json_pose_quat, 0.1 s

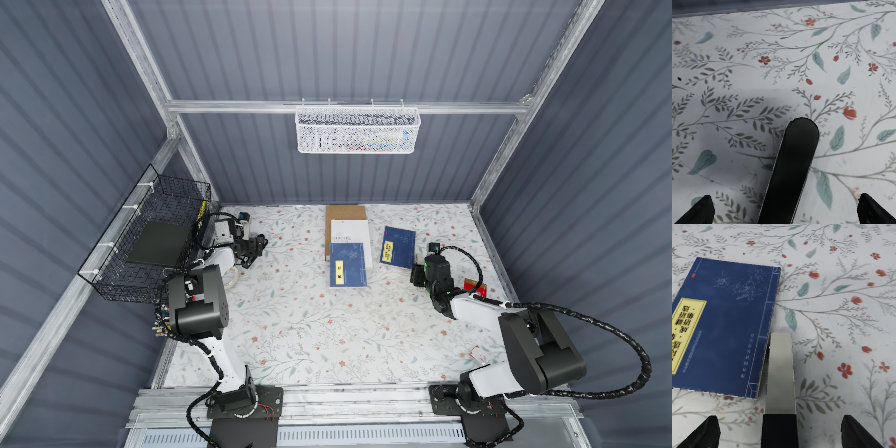R 378 -255 79, 79 -10 -60, -13 -99 1, 69. L 493 365 83, 69 -8 -72, -12 -99 0, 85. Camera -98 55 913, 63 -1 -78, -1 -100 0
{"right": {"position": [0.378, -0.255, 0.079], "rotation": [0.030, 0.894, -0.055, 0.443], "gripper": 0.069}, "left": {"position": [0.493, 0.365, 0.083], "rotation": [0.023, 0.925, -0.057, 0.374], "gripper": 0.085}}

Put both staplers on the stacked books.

{"right": {"position": [0.383, -0.256, 0.049], "rotation": [0.030, 0.894, -0.058, 0.444], "gripper": 0.070}, "left": {"position": [0.495, 0.369, 0.049], "rotation": [0.022, 0.926, -0.056, 0.372], "gripper": 0.086}}
